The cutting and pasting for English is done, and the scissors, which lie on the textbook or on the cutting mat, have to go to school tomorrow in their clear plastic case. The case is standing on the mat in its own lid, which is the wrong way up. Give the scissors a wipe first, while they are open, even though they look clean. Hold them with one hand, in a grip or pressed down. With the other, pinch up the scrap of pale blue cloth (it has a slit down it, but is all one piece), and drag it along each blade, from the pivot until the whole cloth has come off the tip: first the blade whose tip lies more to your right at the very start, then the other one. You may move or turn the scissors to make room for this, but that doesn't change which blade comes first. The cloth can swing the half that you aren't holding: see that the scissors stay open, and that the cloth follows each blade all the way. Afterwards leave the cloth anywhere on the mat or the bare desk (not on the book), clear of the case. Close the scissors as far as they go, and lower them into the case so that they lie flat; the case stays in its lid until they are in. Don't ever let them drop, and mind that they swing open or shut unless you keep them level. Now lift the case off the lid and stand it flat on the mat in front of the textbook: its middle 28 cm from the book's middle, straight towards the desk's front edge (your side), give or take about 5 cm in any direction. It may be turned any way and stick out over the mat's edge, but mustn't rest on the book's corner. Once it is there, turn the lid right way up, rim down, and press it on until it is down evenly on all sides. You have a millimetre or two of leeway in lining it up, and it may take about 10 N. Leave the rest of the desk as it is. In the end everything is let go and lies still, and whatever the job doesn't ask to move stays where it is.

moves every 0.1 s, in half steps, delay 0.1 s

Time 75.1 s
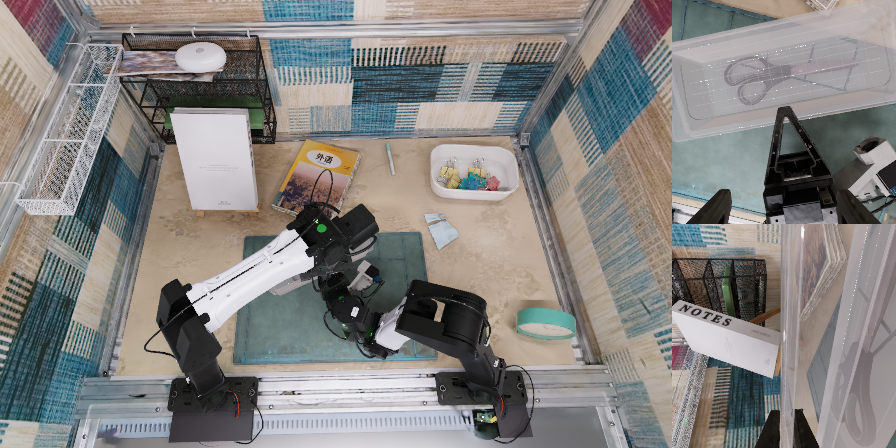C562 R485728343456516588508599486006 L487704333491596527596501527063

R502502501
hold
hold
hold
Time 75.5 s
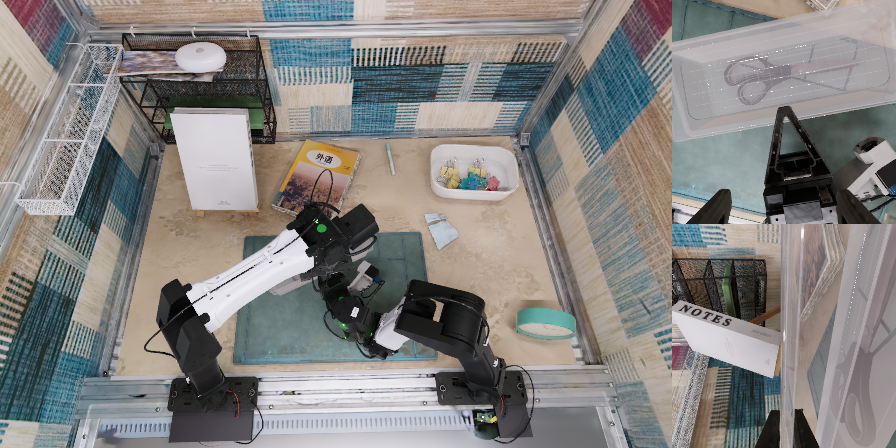C562 R485728343456516588508599486006 L487704333491596527596501527063

hold
hold
hold
R503500499
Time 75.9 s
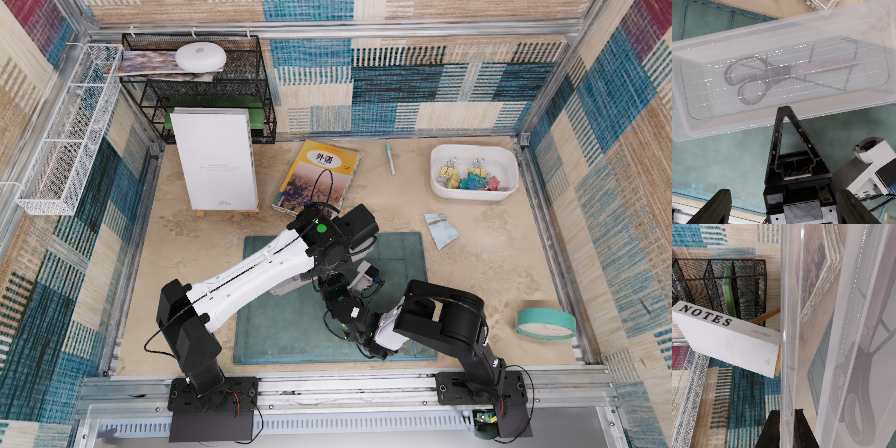C562 R485728343456516588507599486006 L487704333491596527596501527063

hold
R504502497
R504502496
R504504496
R504504496
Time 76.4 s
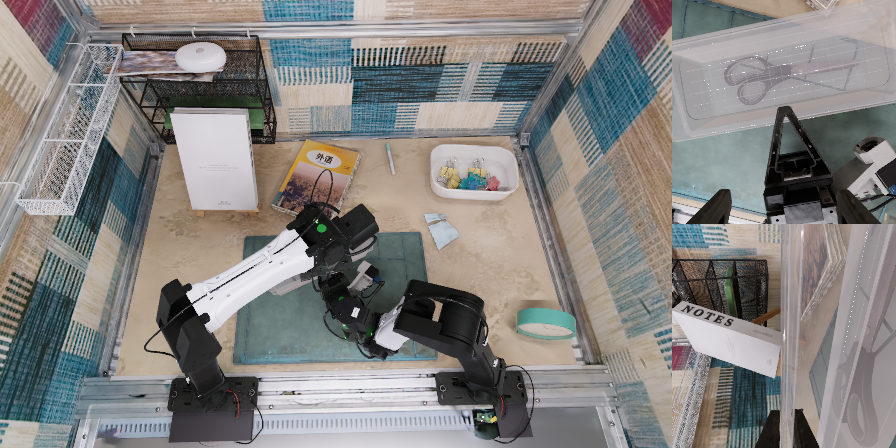C562 R485728343456515589507599486006 L487704333491596527596501527063

R504504496
R504504496
R504504496
R502502496
